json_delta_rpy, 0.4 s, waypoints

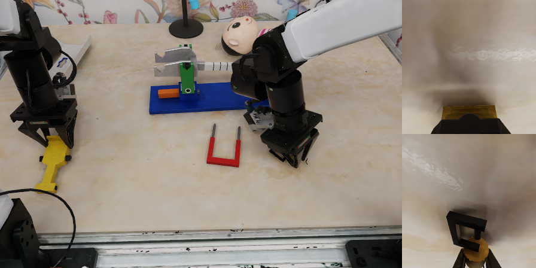R 197 -161 19, -18 -31 -93, 64 -75 13, 19. L 249 330 22, -24 0 -97, 0 -100 0, 43. Camera -111 36 481, 63 -1 -77, -2 -100 -1

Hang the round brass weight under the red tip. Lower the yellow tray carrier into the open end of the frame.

{"right": {"position": {"x": 20.2, "y": -1.9, "z": 51.6}, "rotation": {"roll": 11.4, "pitch": -5.3, "yaw": 4.6}, "grip": 0.06}, "left": {"position": {"x": -0.5, "y": 0.7, "z": 0.2}, "rotation": {"roll": 0.1, "pitch": 0.0, "yaw": 0.5}, "grip": 0.30}}
